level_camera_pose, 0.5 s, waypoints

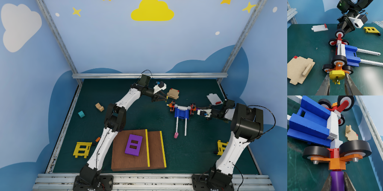R 366 854 562, -72 41 56, 13 -71 69, 20. L 137 784 613, 93 33 -13, -11 -7 -99, 23. Camera 892, -1 78 63, 100 1 0
R591713391428541556513429569020 L534696403593533487489493401023

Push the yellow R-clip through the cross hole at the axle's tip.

R592714391429542557514429569000 L539700400594527480480499402000
